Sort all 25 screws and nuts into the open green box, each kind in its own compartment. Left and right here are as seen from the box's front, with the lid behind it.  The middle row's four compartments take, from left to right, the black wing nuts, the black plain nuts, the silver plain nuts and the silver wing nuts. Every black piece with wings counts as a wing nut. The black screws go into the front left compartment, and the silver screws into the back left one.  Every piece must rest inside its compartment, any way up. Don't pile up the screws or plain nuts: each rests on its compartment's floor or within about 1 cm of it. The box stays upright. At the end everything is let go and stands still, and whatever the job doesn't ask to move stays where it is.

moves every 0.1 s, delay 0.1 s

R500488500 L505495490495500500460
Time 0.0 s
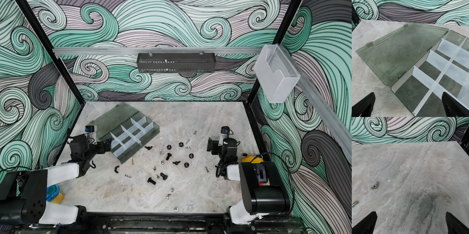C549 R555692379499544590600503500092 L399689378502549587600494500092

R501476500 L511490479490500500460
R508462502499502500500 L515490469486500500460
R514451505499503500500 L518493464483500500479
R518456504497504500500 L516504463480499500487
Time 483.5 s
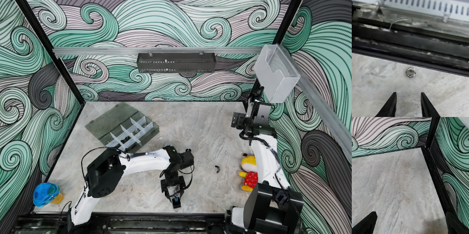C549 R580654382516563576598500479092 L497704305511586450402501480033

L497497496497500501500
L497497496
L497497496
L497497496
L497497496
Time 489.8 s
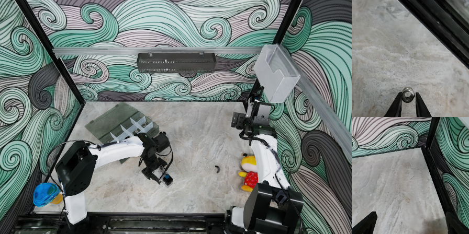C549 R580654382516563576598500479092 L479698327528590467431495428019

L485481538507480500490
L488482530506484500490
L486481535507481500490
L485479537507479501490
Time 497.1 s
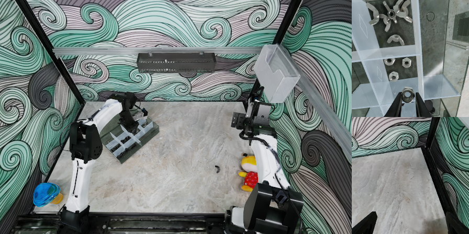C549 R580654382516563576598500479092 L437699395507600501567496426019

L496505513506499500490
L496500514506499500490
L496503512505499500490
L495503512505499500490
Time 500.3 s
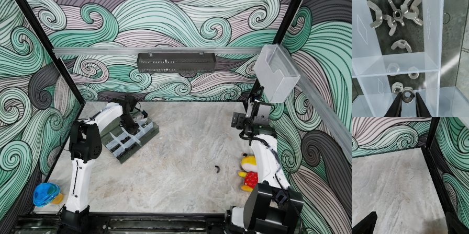C549 R580654382516563576598500479092 L436705398508600505568498427019

L500496502501500500506
L500496501
L500496501
L500496501
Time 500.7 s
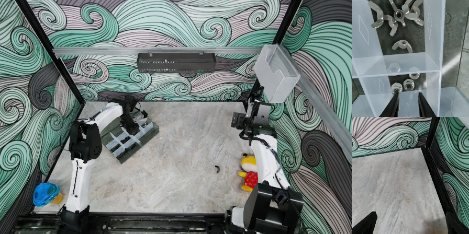C549 R580654382516563576598500479092 L436705398507600505568499427026

L500496501
L500482501
L500469501502500499500
L504449500504499498500
L508436497504499498500
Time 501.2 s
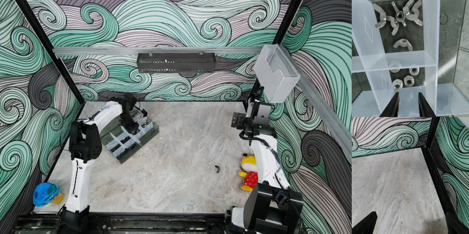C549 R580654382516563576598500479092 L436700398507600506568499427026

L520445487504497496500
L531460479504495494500
L541480470502494492500
L538492477501495493500
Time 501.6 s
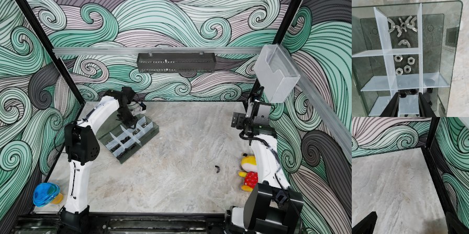C549 R580654382516563576598500479092 L439688395509599509571500430026

L541496485503494491506
L541495488505493490506
L545493484506492489500
L540489489506494490500
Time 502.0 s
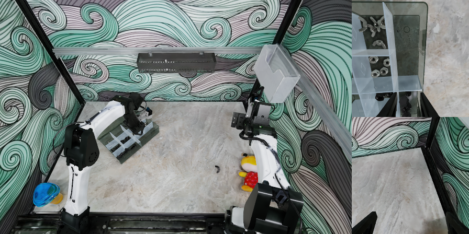C549 R580654382516563576598500479092 L448691387512599508574496433031

L543488490507494489500
L543490490507493489500
L545493484506492489500
L540491488506494490500
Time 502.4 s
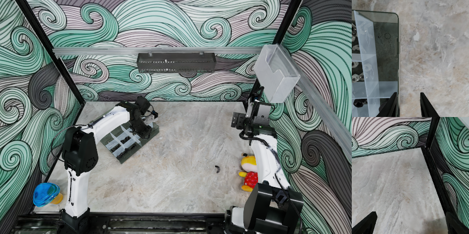C549 R580654382516563576598500479092 L459691382516598511578494437031

L542489488506494489500
L542489488507492489500
L546490484507492489500
L540490488506494490500
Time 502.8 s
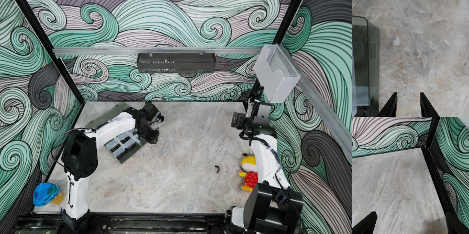C549 R580654382516563576598500479092 L469692376521597514580491441031

L541489489507494490500
L540490490508492490500
L543491485508491490500
L537489489507493491500
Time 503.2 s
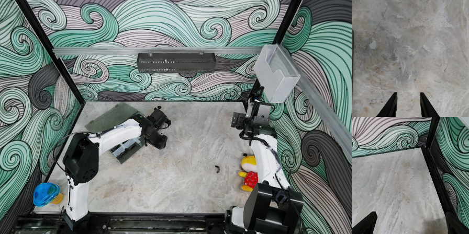C549 R580654382516563576598500479092 L480693369526595518582488445031

L539488489508494490500
L539488490508493490500
L543490486508492490500
L536489489507493491500
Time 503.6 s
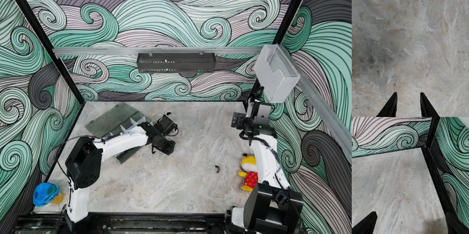C549 R580654382516563576598500479092 L491694363530593522584485448031

L539490487507493491500
L538493488507492491500
L542495486508492491500
L535497488507493492500
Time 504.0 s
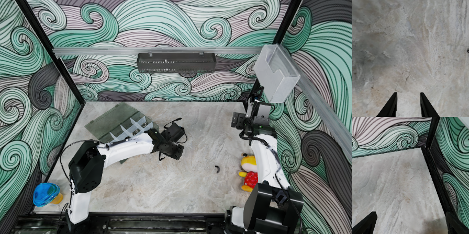C549 R580654382516563576598500479092 L501692358534590528586483452031

L537501487506493493500
L538504488506492493500
L542507485506492493500
L538503489506494493500
